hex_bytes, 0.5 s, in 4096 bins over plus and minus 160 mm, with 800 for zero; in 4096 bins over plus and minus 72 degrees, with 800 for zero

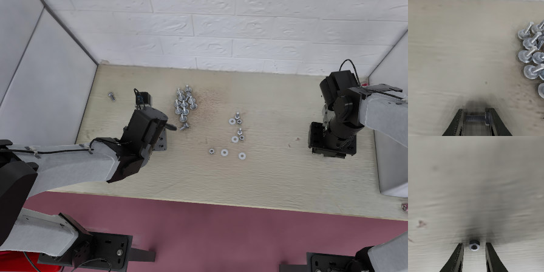R 274 689 264, 0 100 0, 98 0 -22, 28. L -171 689 339, -3 72 70, 100 2 2, 31. Camera 703, -4 91 41, 100 4 0

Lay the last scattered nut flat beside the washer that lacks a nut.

7F58038208067F9800E19A2D83E6287EA7B2741993
